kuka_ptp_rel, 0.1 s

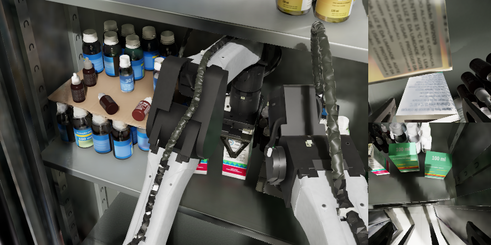R joints 25 55 57 -55 22 21, 252 -75 202, 67 -10 -74, -8 -100 6, 93. L joints -5 132 124 -82 -3 -101, 449 98 88, 3 5 -100, 99 10 3, 88. Camera -271 -94 709, 72 32 -62, 40 -92 0

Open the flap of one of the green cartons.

R: PTP_REL {A1 0.04, A2 -0.19, A3 -5.99, A4 9.83, A5 1.43, A6 -1.31}
L: PTP_REL {A1 -1.61, A2 0.85, A3 1.06, A4 -1.25, A5 -6.05, A6 -2.99}
L: GRIP(88.1)
